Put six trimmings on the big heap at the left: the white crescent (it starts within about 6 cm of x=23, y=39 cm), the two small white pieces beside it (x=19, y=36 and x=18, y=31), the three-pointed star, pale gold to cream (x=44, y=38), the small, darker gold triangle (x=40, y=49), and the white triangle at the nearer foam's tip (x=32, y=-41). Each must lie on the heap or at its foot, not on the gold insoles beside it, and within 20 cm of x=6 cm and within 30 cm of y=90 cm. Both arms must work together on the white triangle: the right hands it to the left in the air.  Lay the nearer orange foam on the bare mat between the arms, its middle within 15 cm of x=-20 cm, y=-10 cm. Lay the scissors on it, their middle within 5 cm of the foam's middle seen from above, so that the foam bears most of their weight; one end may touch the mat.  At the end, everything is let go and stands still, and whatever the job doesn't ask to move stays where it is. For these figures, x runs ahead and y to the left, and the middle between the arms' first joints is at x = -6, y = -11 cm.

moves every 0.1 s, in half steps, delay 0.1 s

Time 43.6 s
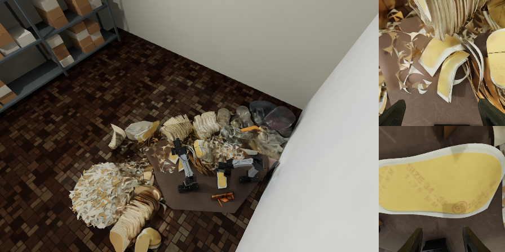C556 R585974429501600500515500599052 L466915464492587549599501515092

R549490571498500502500
R550488569498500502500
R552488567498500502500
R550490567498500502500
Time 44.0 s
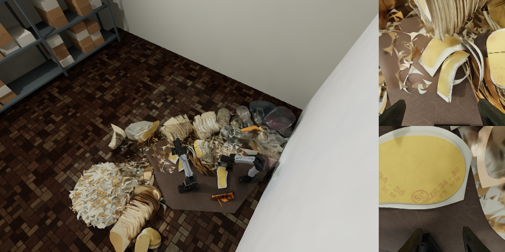C556 R591974440502600499520501598052 L466915464492587549599501515092

R550492567498500502500
R551492565498500502500
R551490565498498502500
R548488566498498502500
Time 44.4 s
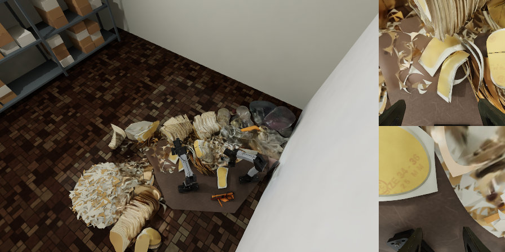C556 R601973453501600498528502596052 L466915464492587549599501515092

R543488570498500502500
R538486575500500502500
R538486577500500502500
R540486577500500502500
